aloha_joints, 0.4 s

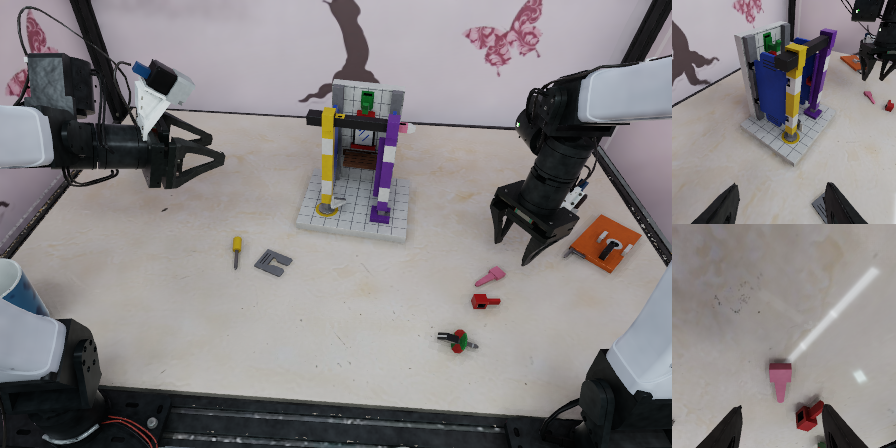R joints 5 99 67 -61 -6 61, 284 -262 61, -8 10 -99, -83 -56 1, 53. L joints 10 72 39 -7 62 35, 315 204 192, 50 -81 -31, -85 -53 0, 58. Camera -193 5 543, 72 2 -69, 5 -100 3
[0.168, 1.254, 0.687, -0.122, 1.077, 0.613, 0.62, 0.083, 1.733, 1.168, -1.071, -0.104, 1.057, 0.57]

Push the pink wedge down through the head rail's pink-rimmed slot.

[0.168, 1.254, 0.687, -0.122, 1.077, 0.613, 0.63, 0.101, 1.777, 1.070, -0.909, -0.113, 1.084, 0.56]
